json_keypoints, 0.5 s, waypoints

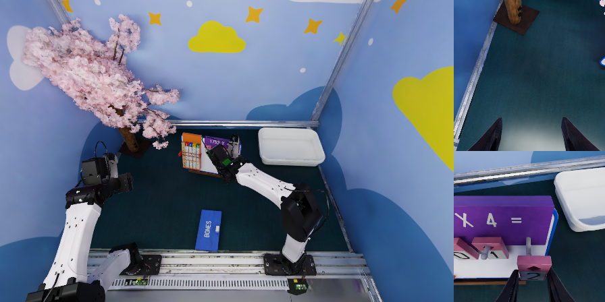R 396 -89 192, 78 -19 -59, -23 -97 1, 28. L 264 361 212, 65 12 -75, 19 -98 0, 63. Camera -135 -51 894, 63 -1 -78, 0 -100 1
{"right": {"points": [302.0, -66.4, 263.8, 401.3, -65.8, 192.3, 390.3, -112.4, 192.6]}, "left": {"points": [186.7, 346.4, 302.0, 271.9, 320.7, 211.5, 256.4, 402.0, 211.6]}}

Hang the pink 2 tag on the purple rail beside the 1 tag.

{"right": {"points": [301.9, -65.5, 265.6, 397.5, -74.6, 193.0, 393.5, -94.1, 192.9]}, "left": {"points": [186.7, 346.3, 302.0, 272.0, 320.0, 211.5, 256.3, 402.5, 211.7]}}
